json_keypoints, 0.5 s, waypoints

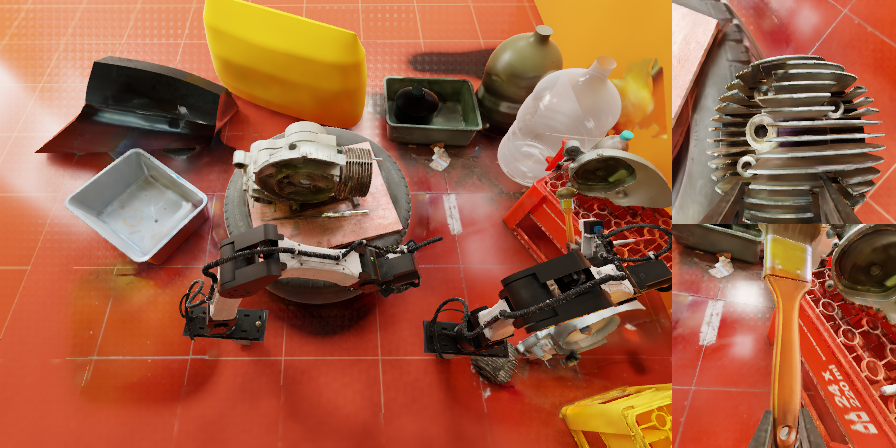R 223 -565 352, 83 -7 -56, 7 -97 23, 16. L 155 -104 274, 43 -27 -86, -70 -70 -13, 47. Camera -177 8 1176, 46 3 -89, 7 -100 0
{"right": {"points": [123.6, -556.3, 418.6, 221.7, -546.8, 347.7, 224.3, -582.2, 356.0]}, "left": {"points": [103.8, -71.3, 377.8, 131.8, -127.2, 270.0, 178.8, -79.9, 278.7]}}

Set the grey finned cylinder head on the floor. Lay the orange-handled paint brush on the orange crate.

{"right": {"points": [137.2, -595.3, 420.1, 230.2, -621.8, 348.3, 225.6, -640.9, 352.2]}, "left": {"points": [117.7, -148.5, 338.5, 140.2, -213.4, 239.5, 161.0, -202.6, 239.8]}}
